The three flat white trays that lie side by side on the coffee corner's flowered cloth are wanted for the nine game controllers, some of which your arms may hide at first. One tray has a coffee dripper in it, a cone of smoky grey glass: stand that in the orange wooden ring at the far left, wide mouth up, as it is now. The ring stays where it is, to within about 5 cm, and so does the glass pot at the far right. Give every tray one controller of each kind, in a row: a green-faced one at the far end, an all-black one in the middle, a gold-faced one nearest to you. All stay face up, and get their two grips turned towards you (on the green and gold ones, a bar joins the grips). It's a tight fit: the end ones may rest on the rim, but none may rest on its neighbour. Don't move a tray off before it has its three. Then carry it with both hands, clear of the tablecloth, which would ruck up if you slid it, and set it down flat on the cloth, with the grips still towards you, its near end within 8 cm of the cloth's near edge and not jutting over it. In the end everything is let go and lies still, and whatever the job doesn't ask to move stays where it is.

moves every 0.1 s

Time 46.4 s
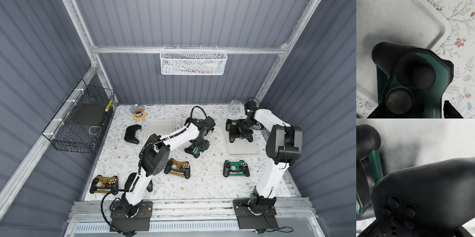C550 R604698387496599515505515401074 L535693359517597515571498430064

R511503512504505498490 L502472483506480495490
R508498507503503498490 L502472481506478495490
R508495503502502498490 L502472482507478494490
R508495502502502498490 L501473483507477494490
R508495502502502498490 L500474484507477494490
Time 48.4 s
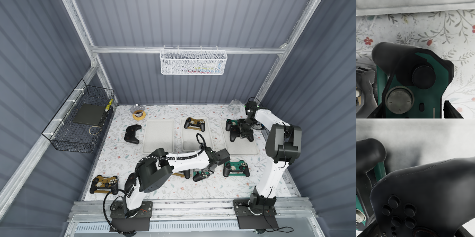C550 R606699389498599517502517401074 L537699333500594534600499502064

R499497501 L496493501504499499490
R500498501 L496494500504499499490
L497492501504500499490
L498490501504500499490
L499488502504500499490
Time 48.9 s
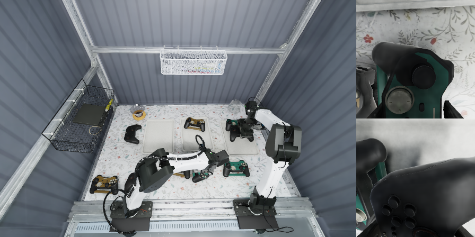C550 R606698389498599517502517401074 L536701333499594534600500503064

L499488502504500499490
L498488502503500499490
L498488502503500499490
L498488502503500499490
L499489501
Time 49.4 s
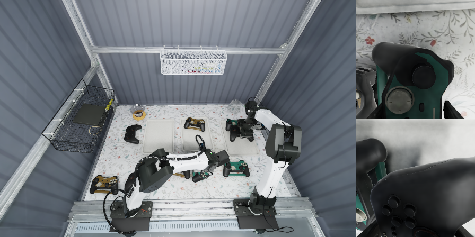C550 R606698389498599517502517401074 L536700333499593536600500503064

L499490500
L498494500
L498498500
L498501500
L499502500
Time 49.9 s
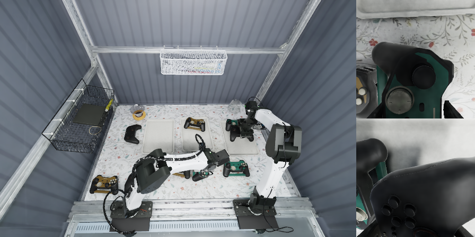C550 R606698389498599517502517401074 L536698333500593538600499503064

hold
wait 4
R501507500502500500490 L501508500500500499490
R502515501 L501514501501500498490
R502522501 L501519501
R502527501 L503518502
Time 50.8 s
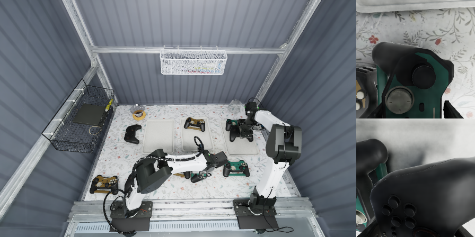C550 R606700390499598520502520402074 L534702332499593537600500503064

R502527502 L506514503501500498490
R502527502497500500490 L507513503
R502525502496500500490 L506511503
R502525501495500500490 L504511502
R502523501495500500490 L503511502
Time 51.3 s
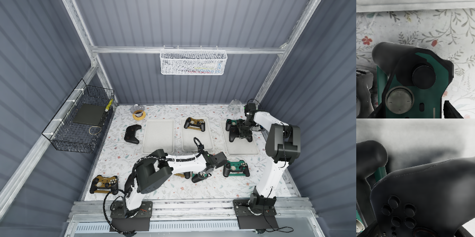C550 R607703391499598520502520402074 L535703333502592538600497502064

R502519501496500500490 L502511501
R502516502 L502511501
R502515502 L502511501
R502515501 L501510501
R502514500 L501505501
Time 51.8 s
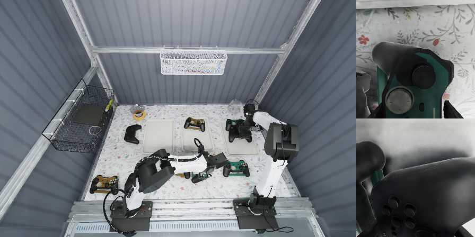C550 R607705391499598519502519402074 L536705333501593538600498502064

R501510499498499500514 L502502501499500500515
R501504500500499500513 L502502500499500500515
R500501500500500500512 L502502500499500500514
R500501498
R499495492497500500500 L496489494499500502500
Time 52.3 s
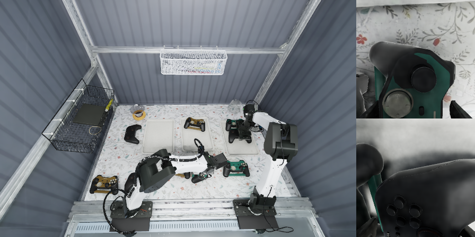C550 R607707392499598519502519402086 L536706333500593538600499502077

R499489488496500500500 L492479488498500504500
R499477485496500501500 L491467486493500503500
R499465484497500500500 L493457485489500501500
R499460488 L497461491483501497500
R499458491501500500500 L499470495478501494500
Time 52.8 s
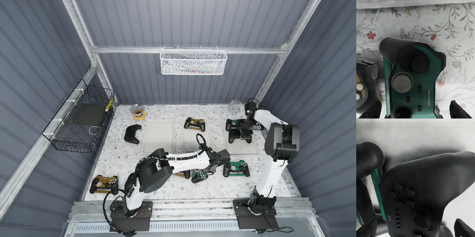C550 R607700390499599516502516401086 L536698332499595530600500503077

R499469492 L496481496481501495500
R499482491 L494488494477503496500
R499489492500500500500 L495493490473505497500
R499491493 L499494491469505496505
R499491494 L498497494468504496505
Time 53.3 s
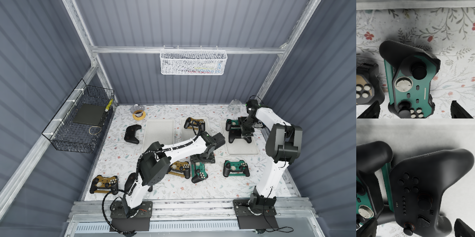C550 R607696390499599517502517401086 L536693337505600506600494505081

R499491494 L496499489474504498500
R499491494 L495497484474505498500
R499491495 L495494484472505497500
R499492494 L498493485476504497500
R499497494 L496494489478503497500
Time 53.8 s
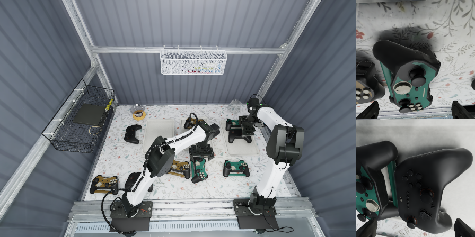C550 R607693390499598520502520402086 L536694339508598482600493504082

R499502494 L496494488480503497500
R499505495 L499493487484503497500
R500504497 L499494486487502498500
R500502499 L497494485490501499500
L498494487492501499500
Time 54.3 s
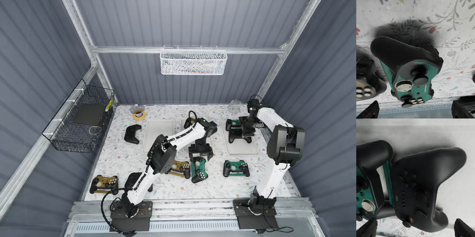C550 R607693389499598518502518402086 L535694339509595471600491503082

L499494489493500499500
L499494489493500499500
L499495491495500499500
L499497494496500499500
L499499497
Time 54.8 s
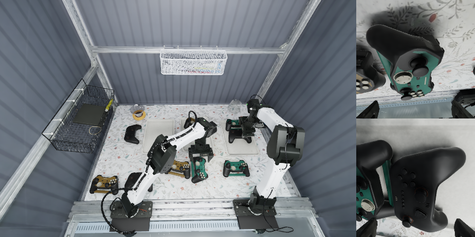C550 R607693389499598518502518402086 L535692337510594466599490503082

hold
hold
hold
hold
R497501502500497500500 L502501502505500499500
R494501503500493499500 L505502504508499498500
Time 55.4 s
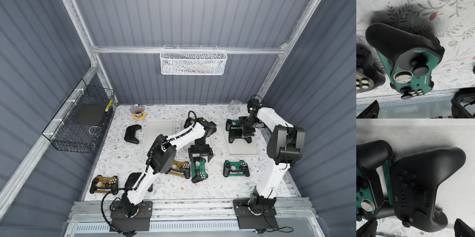C550 R607693389499598518503518402086 L535693336510593465599490503082

R488500504501487498500 L505502502513499498500
R485500506501482497500 L504496502517498497500
R481499507502479497500 L503489500518498497500
R480499508502477496500 L504485501517498497500
R481499509503477496500 L503488504513498498500
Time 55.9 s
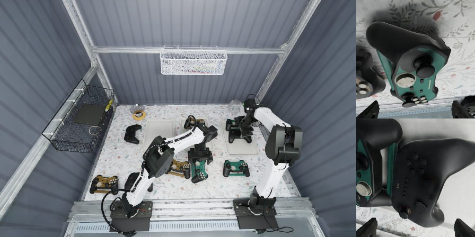C550 R602693389498598518524518404086 L534695334510596476599490502082

R481499510503477496500 L500492504509498500500
R481498511503477496500 L500494504506498500500
R481498512504477496500 L500493503506499500500
R481498513504476496500 L500493502505499499500
R481500512504476496500 L501493502505499499500
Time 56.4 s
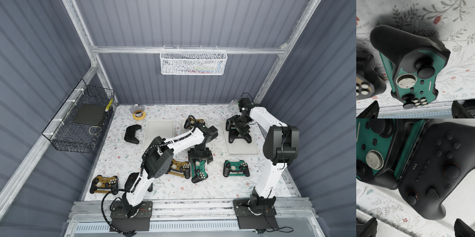C550 R595692391497598519549518415086 L534695335509597479600491503082

R481500513504476496500 L505502502506499497500
R481500513504477496500 L509511503507499495500
R480499513505477496500 L509520500505500496500
R480499513505477496500 L509525500504500497500
R480499513505476495500 L507522499503500498500
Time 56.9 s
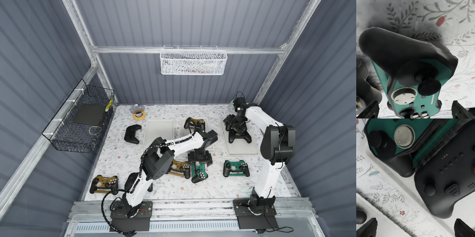C550 R589692392496598520572517432086 L535701333511598482599490503082

R480499514505476495500 L505519498501499499500
R480499515505477495500 L503513500
R480499515505477495500 L503508501501499501500
R480499514505477495500 L502506501
R480499513505477495500 L501506500
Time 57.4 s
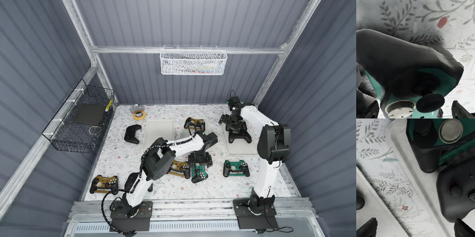C550 R582692395495598521588514455086 L535703333511598483599489503082

R480499513505477495500 L501506500
R480499514506477496500 L501506501
R480499514506477496500 L501506501
R480499514506477495500 L501505501
R478498514506476495505 L501505500499500500460
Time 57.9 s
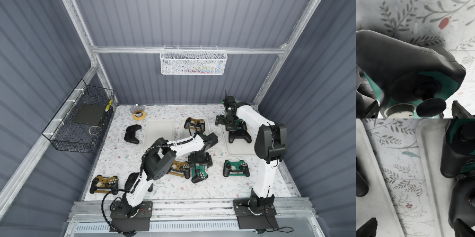C550 R576691397495597522598510481087 L535704333510598483599490504073

R477498514506476495505 L501503500499500500460
R478498514506477495500 L501500500500500499460
R479499514506477495500 L501500501500500500460
R479499514506477495500 L496489497498500502460
R478499513506477495500 L491478493497500504490
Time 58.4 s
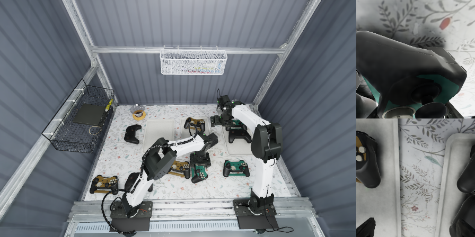C550 R569691399494597524600504509091 L535704332510598482600491504064

R479499513506478496500 L490464493497500504490
R480499513505480496500 L491452494497500503490
R483499512505483497500 L493450495
R483499512505483497500 L491449502500497500490
R482499510505482496500 L487450509502494499490
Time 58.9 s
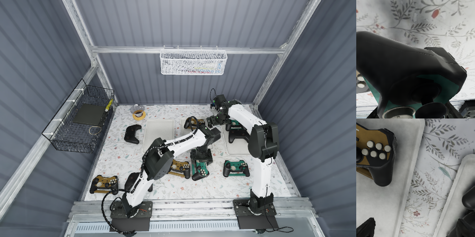C550 R563690401493596526595498531091 L535693333507598481600493504064

R483499510504485497500 L487456511502493499490
R482500510504485497500 L481465522504488498490
R482500509504484497500 L476473531506484498490
R484501508504485497500 L475478531506483498490
R483501508504484497500 L473478533507482498490
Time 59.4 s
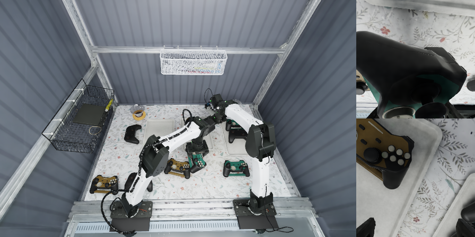C550 R558690403493596528588493547091 L529688343509599485598494520064

R482500508504484496500 L471479532507481498490
R483500509504485497500 L474481528506483498490
R482500509504484497500 L472481530506482498490
R482500508503484496500 L471481532507481497490
R483501507503485497500 L473481528506483497490
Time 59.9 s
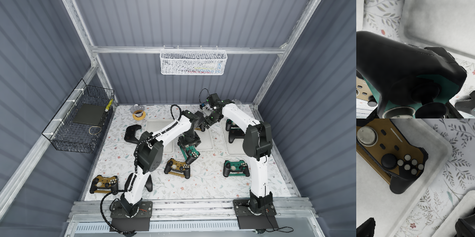C550 R554689405492595530577487562091 L520687356511599492591494542064

R483501506503484496500 L471481530507482497490
R483501505503484496500 L472480532507481497490
R484501506503485496500 L475480528507483497490
R483501506503485496500 L473480530507482497490
R482502505503484496500 L473479533507481496490
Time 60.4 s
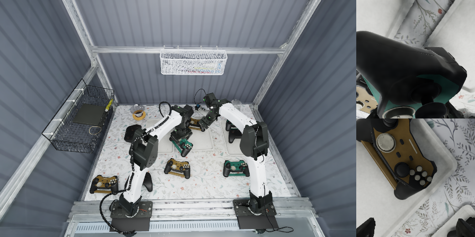C550 R549688406492595531564481574091 L509688368512599497579492561064

R483502505503485496500 L476479531507482496490
R483502505503484496500 L475479535508481496490
R483502506503484496500 L475480537508481496490
R484501506503485496500 L478482534507483496490
R483501505503484496500 L475486536506482496490
